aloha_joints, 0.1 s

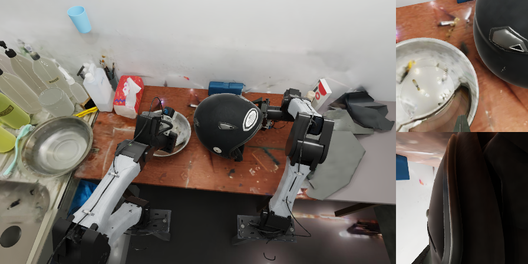R joints -11 126 89 -51 -76 94, 436 -151 130, 20 95 -24, -98 21 2, 56. L joints -14 57 43 -33 8 2, 279 137 168, 62 -30 -72, -36 -93 8, 0. Camera -112 14 890, 49 3 -87, 7 -100 0
[-0.244, 0.989, 0.748, -0.572, 0.145, 0.038, 0.00, -0.198, 2.190, 1.561, -0.890, -1.331, 1.649, 0.61]

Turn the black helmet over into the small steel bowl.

[-0.094, 1.034, 0.884, -0.667, 0.212, 0.058, 0.00, -0.177, 2.132, 1.626, -0.954, -1.393, 1.632, 0.18]
